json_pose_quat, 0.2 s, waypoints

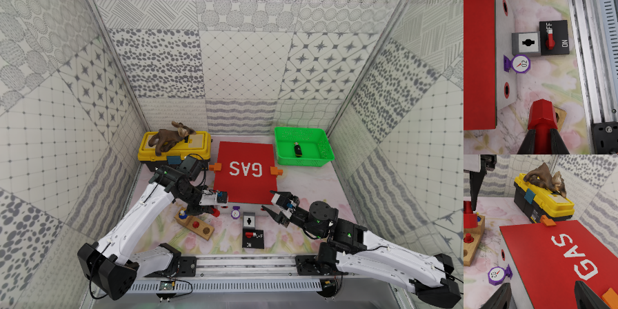R 163 -72 264, 63 74 -25, 77 -54 34, 59. L 151 142 218, -5 -50 -86, -99 13 -2, 15. Camera -132 80 886, 63 -2 -77, -1 -100 2
{"right": {"position": [0.163, -0.072, 0.264], "rotation": [0.154, -0.647, -0.455, -0.593], "gripper": 0.059}, "left": {"position": [0.151, 0.142, 0.218], "rotation": [0.191, 0.635, -0.727, 0.180], "gripper": 0.015}}

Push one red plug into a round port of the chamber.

{"right": {"position": [0.157, -0.033, 0.287], "rotation": [0.155, -0.548, -0.472, -0.673], "gripper": 0.060}, "left": {"position": [0.154, 0.115, 0.259], "rotation": [0.283, 0.681, -0.638, 0.222], "gripper": 0.000}}
